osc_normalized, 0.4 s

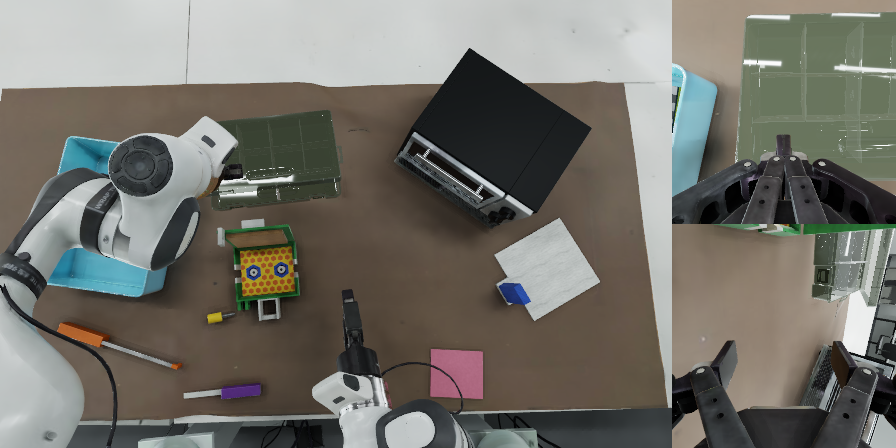R 404 -14 115, 78 10 -62, 62 5 78, 80. L 668 248 140, 24 4 -97, 9 -100 -2, 0. Camera 458 19 877, 14 -1 -99, -1 -100 1

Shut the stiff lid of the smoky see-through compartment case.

[0.000, 0.000, 0.000, 0.000, 0.000, 0.000, -0.83, -0.049, -0.004, -0.170, -0.009, 0.070, 0.004, 1.00]
